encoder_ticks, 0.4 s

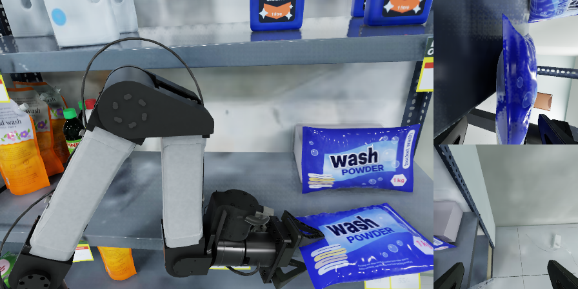R joints -65 92 95 -59 -49 -48, 271 -597 318, 84 -2 -54, -3 -100 -1, 92. L joints -68 127 30 78 2 -89, 160 -100 17, 33 -89 -32, 9 -30 95, 77. Camera -242 -2 440, 88 14 -45, 13 -99 -6
1307,3095,3133,1373,1488,1505,92,1276,3491,2394,2935,2069,1040,77

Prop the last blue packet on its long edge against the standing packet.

1307,3095,3133,1373,1488,1505,92,1288,3484,2433,2905,2119,1054,66
